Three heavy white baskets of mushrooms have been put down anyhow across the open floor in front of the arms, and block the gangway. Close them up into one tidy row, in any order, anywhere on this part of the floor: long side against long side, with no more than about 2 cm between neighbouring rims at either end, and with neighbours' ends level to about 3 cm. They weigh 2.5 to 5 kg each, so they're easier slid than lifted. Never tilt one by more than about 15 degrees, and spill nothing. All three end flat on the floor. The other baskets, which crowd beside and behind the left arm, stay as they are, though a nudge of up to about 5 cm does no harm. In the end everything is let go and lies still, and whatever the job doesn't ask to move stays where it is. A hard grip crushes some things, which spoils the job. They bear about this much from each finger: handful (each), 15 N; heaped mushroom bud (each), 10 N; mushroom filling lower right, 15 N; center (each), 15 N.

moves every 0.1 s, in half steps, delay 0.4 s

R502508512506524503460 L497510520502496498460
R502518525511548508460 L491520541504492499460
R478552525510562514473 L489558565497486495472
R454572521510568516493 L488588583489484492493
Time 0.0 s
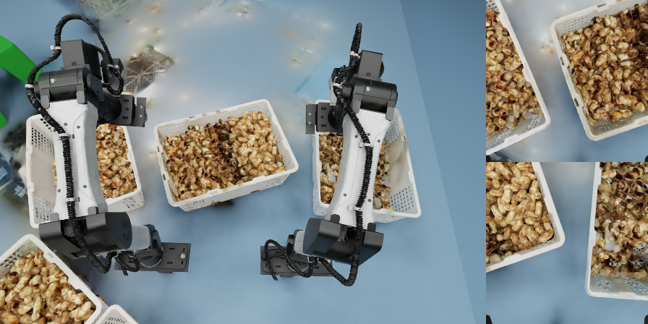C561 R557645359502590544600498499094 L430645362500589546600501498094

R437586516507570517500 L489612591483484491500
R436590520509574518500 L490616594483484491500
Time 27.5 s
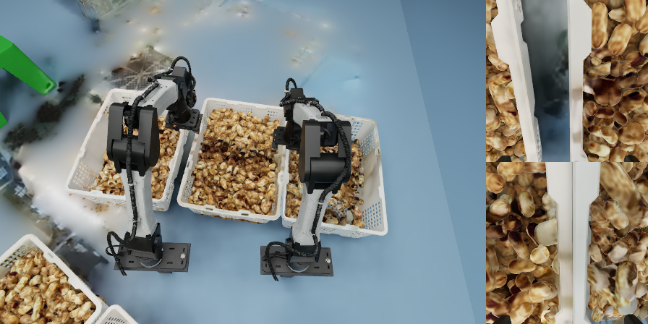C561 R543712382499600507599502485070 L457708397505599510599497484069

R499468506507498497500 L497510493494498501500
R501472508507500497500 L499510496
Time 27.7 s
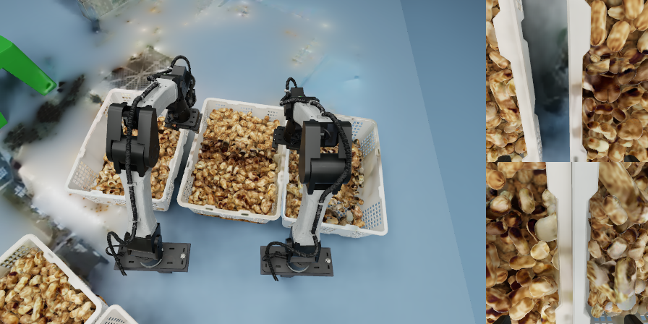C561 R543712381499600506599501485070 L456707396505599509599497484069

R501484506 L498510500
L498510500
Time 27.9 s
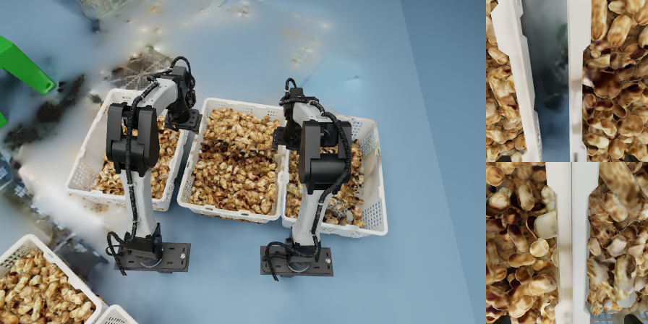C561 R542712380500600505599501486070 L456707395505600508599497484069

L498510500
L498512500
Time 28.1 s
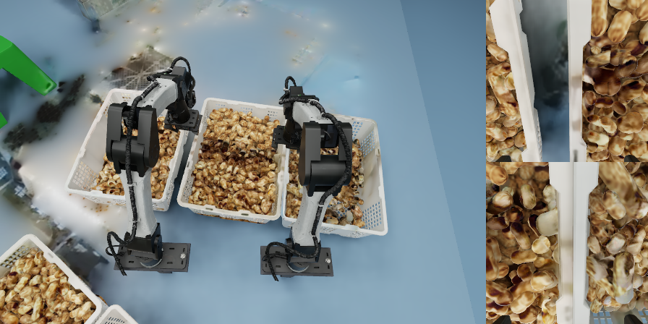C561 R542709380500600506599500486070 L456707394505600507599496484069

L498510498
L498508500
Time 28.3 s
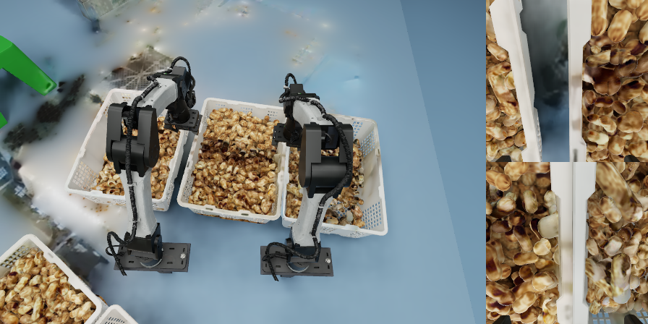C561 R542707381501600508599500486070 L456707394505600507599496484069

hold
hold
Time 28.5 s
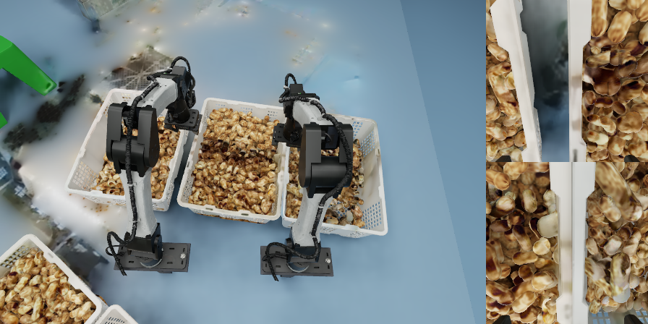C561 R542707381501600508599500486070 L456707394505600507599496484069

hold
hold
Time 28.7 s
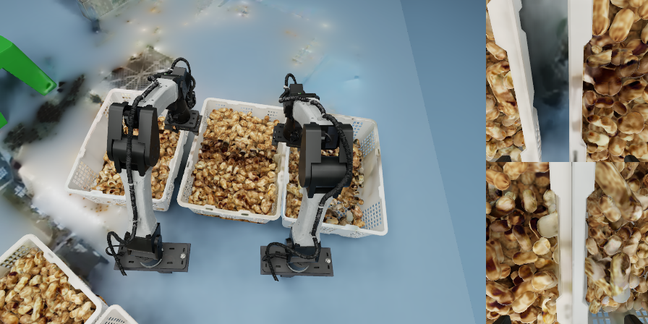C561 R542707381501600508599500486070 L456708394505600506599496484069

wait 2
L488526512506500499525
L478550523511502498525
L474574512506502499513
L478588500502504500500
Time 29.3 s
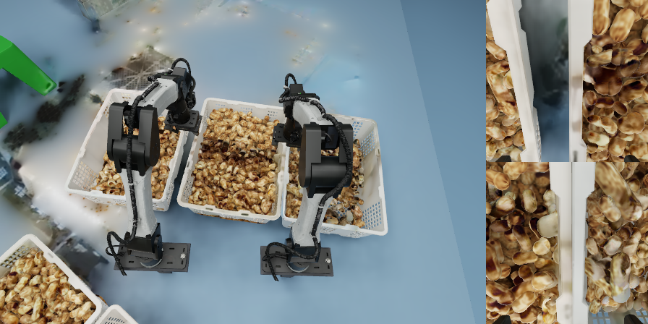C561 R542707381501600508599500486070 L456709394504600506599496484069

L492570497500506500500
L502548500502508500500
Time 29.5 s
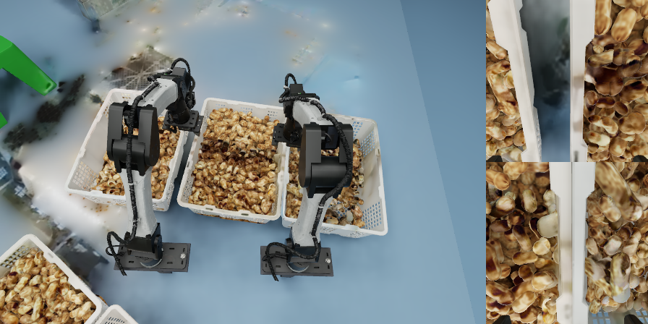C561 R542707381501600508599500486070 L455709394504600506599496485087

L503524507506508499500
L503514507506506499500
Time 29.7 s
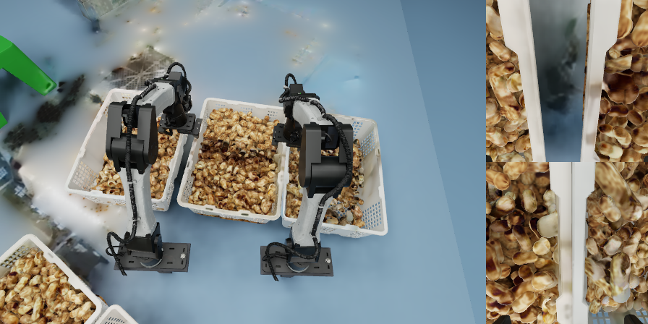C561 R542707381501600508599500486070 L452715394504600505599496487093

L504512503504506499500
L504510501504506499500
